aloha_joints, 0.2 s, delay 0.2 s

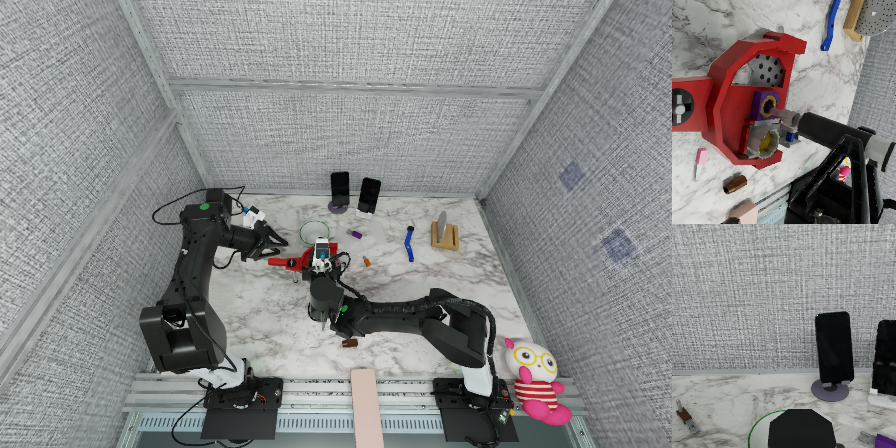R joints 69 118 73 47 65 1, 325 109 235, 100 5 2, 6 -100 -5, 22. L joints 8 91 86 -77 50 -10, 312 219 247, 19 -74 -64, 17 -62 77, 33. Camera -100 82 882, 62 -2 -79, 0 -100 2
[0.147, 1.588, 1.494, -1.348, 0.873, -0.179, 0.33, 1.205, 2.052, 1.276, 0.822, 1.143, 0.015, 0.22]

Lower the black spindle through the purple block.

[0.147, 1.588, 1.494, -1.348, 0.873, -0.179, 0.32, 1.196, 2.053, 1.250, 0.827, 1.127, 0.003, 0.00]
